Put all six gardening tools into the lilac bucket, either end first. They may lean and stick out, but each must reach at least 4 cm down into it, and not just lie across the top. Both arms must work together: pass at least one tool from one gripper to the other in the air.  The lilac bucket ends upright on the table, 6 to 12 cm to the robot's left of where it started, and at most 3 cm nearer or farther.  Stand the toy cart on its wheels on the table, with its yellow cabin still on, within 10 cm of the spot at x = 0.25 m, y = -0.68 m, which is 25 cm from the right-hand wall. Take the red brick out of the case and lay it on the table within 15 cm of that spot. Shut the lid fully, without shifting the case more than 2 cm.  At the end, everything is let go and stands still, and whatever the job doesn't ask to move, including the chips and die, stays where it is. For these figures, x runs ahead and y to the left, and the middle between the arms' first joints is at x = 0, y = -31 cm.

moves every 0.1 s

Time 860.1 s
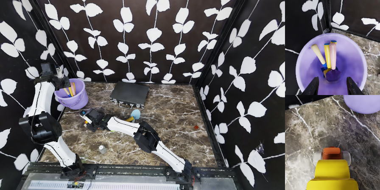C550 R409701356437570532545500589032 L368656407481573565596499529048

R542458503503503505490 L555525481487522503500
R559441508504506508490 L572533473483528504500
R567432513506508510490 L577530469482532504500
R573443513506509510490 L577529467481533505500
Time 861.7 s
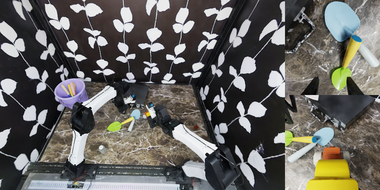C550 R515686361464569563587501549032 L467698376508600495549492413048

R581514496500520499490 L526520471483517505500
R580515496501521499490 L507510476487510504500
R579516495502522499490 L496504484490504503500
R578519494502523499490 L493503486492502503500
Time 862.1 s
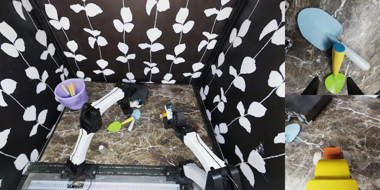C550 R540689361480568570597502525032 L473701372505599487540487409048

R577521494503523499490 L494504488493501502500
R568521494505521499490 L494505489493501502500
R560520495506519498490 L495506489493501502500
R541519498506513498490 L495506491494501502500
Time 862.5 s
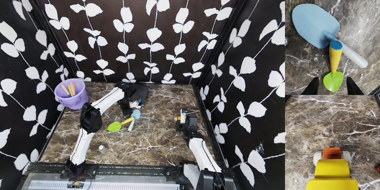C550 R565697357502569573600501496032 L472700371504599485539484409048

R530518501507509498490 L496505494496500502500
R515522502505503498490 L497502497
R506524500504500498490 L498500499
R501521500503499498490
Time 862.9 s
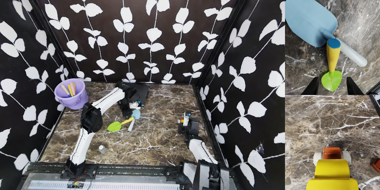C550 R572706356508568573599501487032 L472701369502598481539482410048

R500518499503498498490
R500515499502499499490
R499514497501499499490
R499512495500499499490
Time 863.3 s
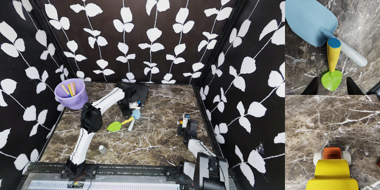C550 R572711356508569572599501488032 L471701369502598481539482410048

R499511494
R499508494
R499507494
R499505495
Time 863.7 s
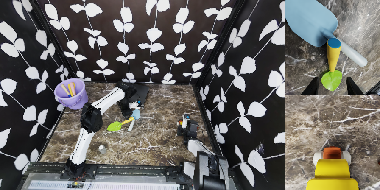C550 R572712356508569572599501488032 L471701369502598481539482410048

R499505495
R499505495
R499505495
R499504495
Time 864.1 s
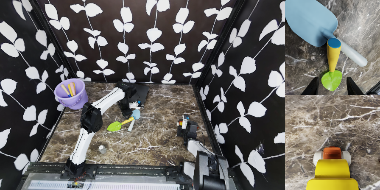C550 R572713355508569572599501488032 L471701369502598481539482410048

R500501498
hold
hold
hold
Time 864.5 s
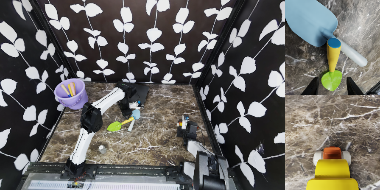C550 R572713355508569572599500489032 L471702369502598481539482410048

R500499500499500500539 L500502499502500501500
R500499500499500500539 L500505498504500502500
R500500500499500500532 L501510497509500505500
L502509500515500506500
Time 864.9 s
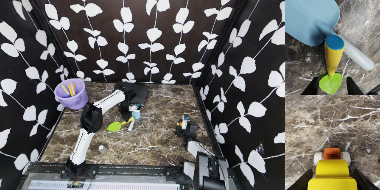C550 R572713355508568573599500489069 L469708366496598479541482410048

R500495500 L505508503517500504500
R500488500 L507508508517500502500
R500470500 L506508513515499500500
R500457499 L505508514512499499500
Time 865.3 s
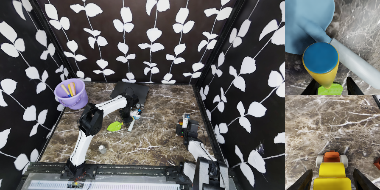C550 R572706356508566575599500489070 L469715363491599487540491409048

R500448497497500501500 L505502513510499497500
R499449492494500501500 L507497512509499497500
R498454488491500502500 L506493510507500497500
R497456486489500502500 L506490509507500497500
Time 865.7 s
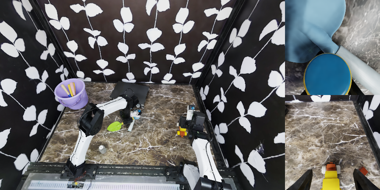C550 R573683359509562578599499489070 L469718365491599490540494409048

R497469486489500502500 L505490507506500498488
R497480486490500502500 L504490507505500498488
R498499486491500502500 L504490506505500498482
R498507489492500502500 L504490505505500498488
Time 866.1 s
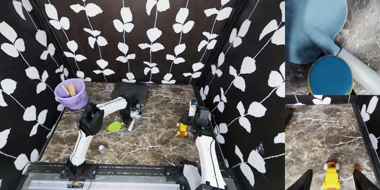C550 R572674357508566575599500489070 L470718365492599491540495409028

R499507492494501501500 L503490505504500499494
R499504495496500501500 L503490504503500499500
R499501497 L502494503
L502496502
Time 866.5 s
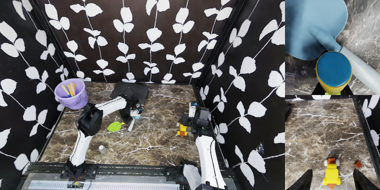C550 R572675355508568573599500489070 L470717366493600493540497409025

L501496502501500499475
L501496502501500499475
L501497501501500499478
L502498501501500500478
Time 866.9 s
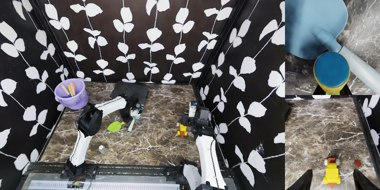C550 R572675355508569572599501489070 L470716366493600494540497409022

L501499501500500500478
L501496501
L500494499
L498486497
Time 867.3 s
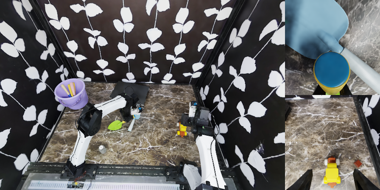C550 R572675355508569572599501489070 L471714368495600496541498409022

L497478495
L496470495
L496464494
L495470492498500502490
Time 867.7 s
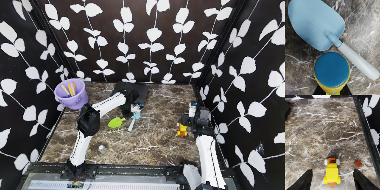C550 R572675355508569572599501489070 L472704370496600498541499409022

L493479490497500503490
L492492489496500503490
L494499491496500503490
L496502493496500503490
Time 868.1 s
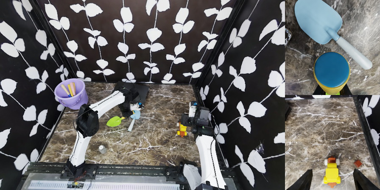C550 R572675355508569572599501489070 L471700368495600497541499409022

L497502494497500502490
L497502495498500502490
L497503495497500502490
L497504496497500502490
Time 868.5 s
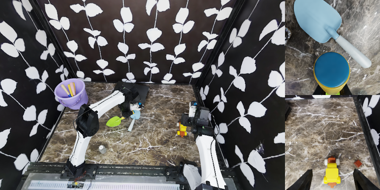C550 R572675355508569572599501489070 L471700368495600496541499409022

L498503496
L499503498
L500503500
L501503500
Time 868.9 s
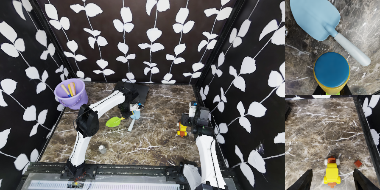C550 R572675355508569572599501489070 L470700367494600495541498409022

L501503501
L501504501
L500504500
L500504500
L500504500
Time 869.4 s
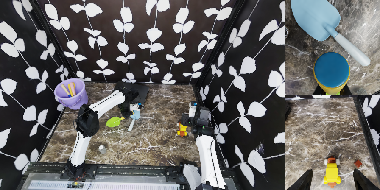C550 R572675355508569572599501489070 L470700367494600495541498409022

L500504500
L500502500
hold
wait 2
R493502501499501500500 L495494505504498499490
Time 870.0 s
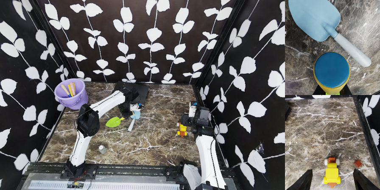C550 R572675355508569572599501489070 L470700367493600494541497409022

R486504502497501500500 L490489510506496498490
R467511503491503501500 L475473517512491495490
R454516503486505502500 L461455524517486493490
R442522502481508503494 L447436531522481490490
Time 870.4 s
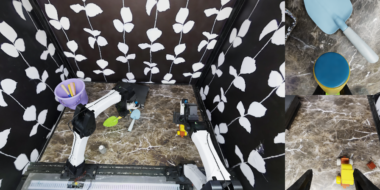C550 R557677359501575566600502495069 L463696370496600500549502413022

R442526499479512502494 L443427535525480489490
R443528497477515501493 L442431533525479489490
R444528496477516500500 L443438531524480490490
R444528496477516500495 L442443531524480490490
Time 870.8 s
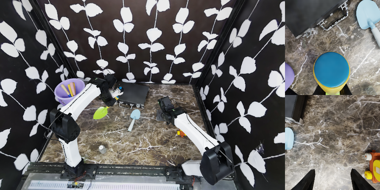C550 R534684362500586551600504493061 L446677380503598520566513426022

R443528495477515500500 L442442533525479490490
R442528494476514499494 L441440535527479489490
R441528492475513499500 L441437537528479488490
R440528490474511499495 L440433539531478488490
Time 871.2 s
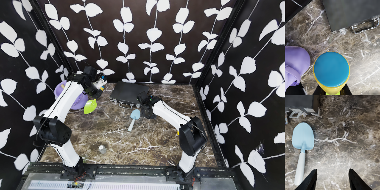C550 R507692367500595530598505482053 L423663390503591541585519450022

R441529487473510499500 L440428541533478488490
R448527485474509498500 L439427541535478488490
R455526483475508497500 L437425541536478488490
R474520480478506496500 L434426541537478489490
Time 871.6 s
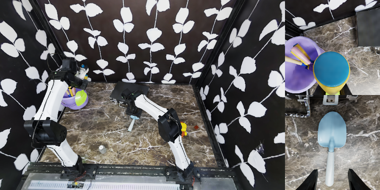C550 R483699370495599513597508476052 L401649401497579561596519480022

R489516478482505494500 L433425541537477490490
R505511477486504493500 L431430541537477490490
R511508480489503493500 L430438541535476490490
R513508483491501493500 L432459539528477490490
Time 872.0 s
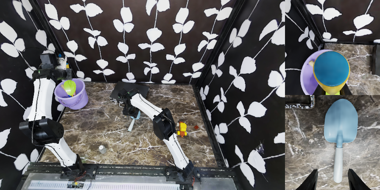C550 R480700368495600505596506472052 L378634411485561578599511511022

R512508486493501493500 L435474535523478490490
R511509488494500493500 L453499527511484492490
R511510488494500493500 L467519518502489493490
R510509490495500494500 L482530513496494495490
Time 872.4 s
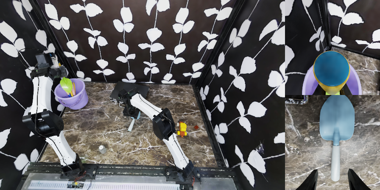C550 R481701366497600501596503472052 L365641419478561576596500527022

R507505493496500496500 L490538508492497495490
R505502496498500497500 L492536508493498497490
R503501498 L491533509495499498490
L490528510
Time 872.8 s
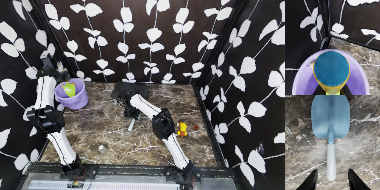C550 R483702364501600498596499472052 L365656420481571567596499528022

L490528511501499500490
L490527512503499501490
R499499502 L489521515507499503490
L489521513508499503490
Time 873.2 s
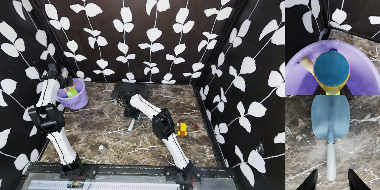C550 R483702364501600498596499472052 L365670420483577562596498529022

L490520512508499503490
L490515510508499503490
L491513508508499503490
L493519503504499501490
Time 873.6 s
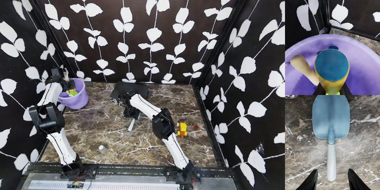C550 R483702364501600499596499472052 L364676421482574565596498529022

L494524499500499500490
L494524498
L495523496497499499490
L495523495496499499490
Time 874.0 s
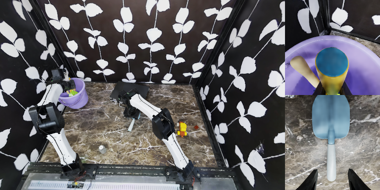C550 R483702364501600498596499472052 L364676422481572567596498529022

L496523494495499499490
L496523494495499499490
L496523494495499499490
L496523494495499499490
L496522494495499499490
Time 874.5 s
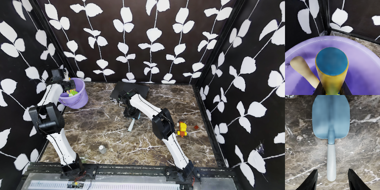C550 R483702365501600499596499472052 L364676423481571568596498529022

L496522494495499499490
L496522493495499499490
R500503500 L498511496495499499490
R500507500 L501499499494499498490
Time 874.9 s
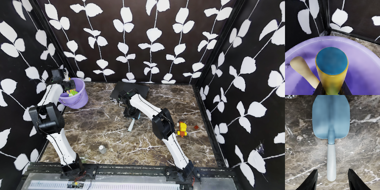C550 R482702365501600499596499472052 L364676423481571568596498529022

R499515500 L500499499494499498526
R500524500 L500499498496499499526
R500531499 L500499497498500500522
R499534500 L500493501
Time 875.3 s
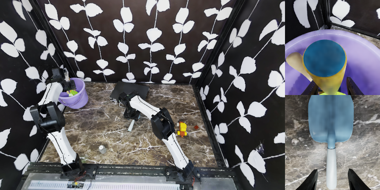C550 R482708364501600498596498472052 L364678421482577562596498529047

R499533501 L500485501503500502500
R498530502 L500479501504500502500
R498522502 L501463496504500502500
R499516502 L502447491505500502500
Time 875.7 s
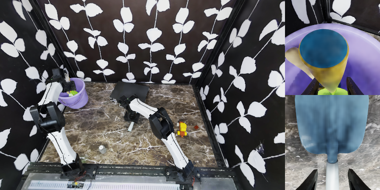C550 R482716365501600498596499472052 L365678419483579559596498530047

R500510500501500501492 L510432484509503503500
R501507499500500500492 L518425476512506503500
R502505498500500500486 L534429465518513502500
R502503498500500500490 L547437460523520501500
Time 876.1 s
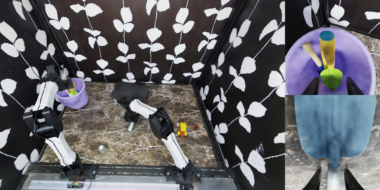C550 R482717365500600499596500472037 L370665410486576563597496526047

R502503498499500500484 L560453460529528501500
R503502498499500499488 L566457468535533502500
R502501498499500500472 L571459473540536502500
R502501498499500500477 L574454476543538502500
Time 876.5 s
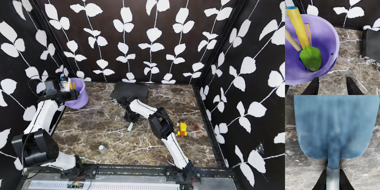C550 R482718365500600499596500472020 L389664392509563577599488499047

R502497498499500500481 L574450474545539502506
R502493498499500500481 L575448471546539503506
R502480498499500500481 L577449467546539503500
R502468498 L578451463546539502500
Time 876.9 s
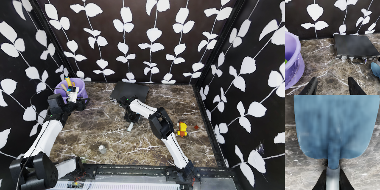C550 R482717364501600498596498472020 L411662380539536584592488462053

R500450498499502502490 L577452459546539502500
R496437501499503506490 L576453455546538501500
R494432498495509514490 L576453451545538501500
R493431492491513520490 L574454447545537500500
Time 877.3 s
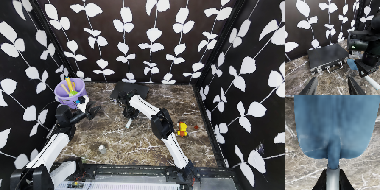C550 R480704365495600496595504469020 L434659367570510571571502430053

R494436489486518526490 L569455447544535499505
R490436489485520531490 L563458447543532498505
R484436490484520535490 L546462457536524498500
R480438488482519537490 L531466465530517497500
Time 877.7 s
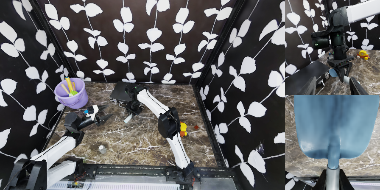C550 R479690363469594486583519448020 L454654354589492545546521414057

R476439488480517539490 L515469476524509497500
R474439490480516540490 L506476484518505498500
R474435491479513541490 L502481489513503499500
R473430491479511542490 L501484490510502499500
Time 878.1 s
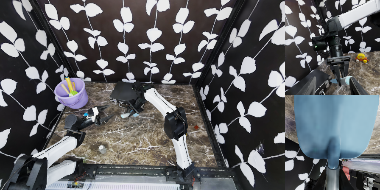C550 R474680360439575476563529428020 L456651351591486540542529414057

R474428492480508542490 L501486491509502499500
R477428491480505541490 L500487492509501499500
R481436493485503534490 L500488493508501499500
R486443495490501528490 L500491494505501499500
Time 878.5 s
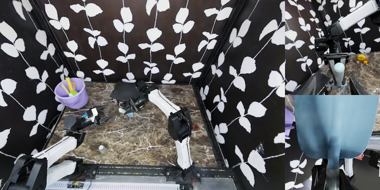C550 R468669358418548470547529417020 L456648350591483538542534416057

R491453497496499521490 L500495496503501500500
R495460498500499516490 L500498498
R498465499502499512490
R500469498503499510490
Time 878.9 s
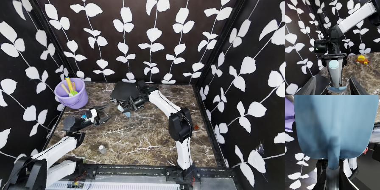C550 R466665358414540469544529415020 L456647348591482536541536416057

R501470498503498509490
R501471498504498509490
R501474498504498508490
R500480499504499506490
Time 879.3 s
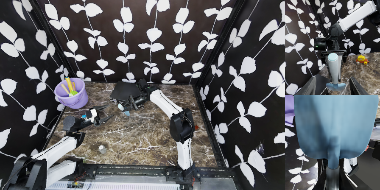C550 R467660357412536469543532415020 L456647348591482536541536416057

R499487500503499504490
R499495502
R499500502
R500503502
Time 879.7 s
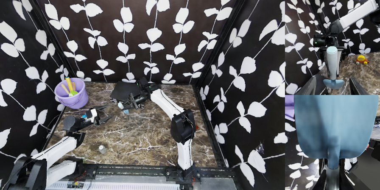C550 R466657357411534469542535417020 L456647349591482537541536416057

R500505502
R500505501
R500504501
R500504501
R500504501
R500504501
R500504501
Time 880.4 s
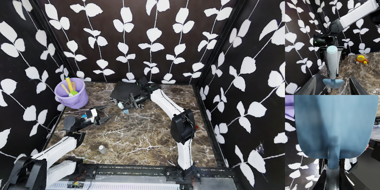C550 R466657357411534469542536417020 L456648349591482537541535416057

R500504501
R500504501
R500504501
R500504501
R500504501
R500503501
R500502500
hold
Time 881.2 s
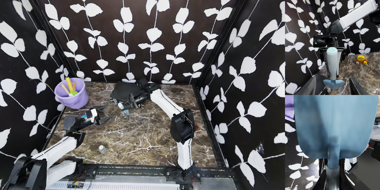C550 R466658357411534469543535417020 L456648349591482537541535416057

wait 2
L503499501
L506498503499499501500
L515496508497498503500
L521494513495496504500
L525494517496495504500
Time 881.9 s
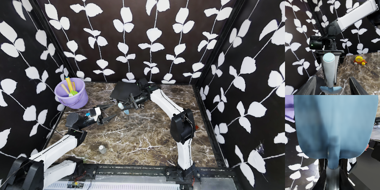C550 R467658357411534469543535416020 L462645349593485535538534414057

L525499521495494504500
L522503522495494504500
L520504522496494503500
L513502517498495502500
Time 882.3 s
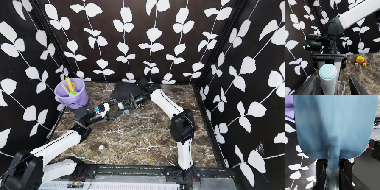C550 R467658357411534469543535416020 L471645353592490537538532413057

L508500513500495501500
L503499509501496500500
L501498506501497500500
L500497505
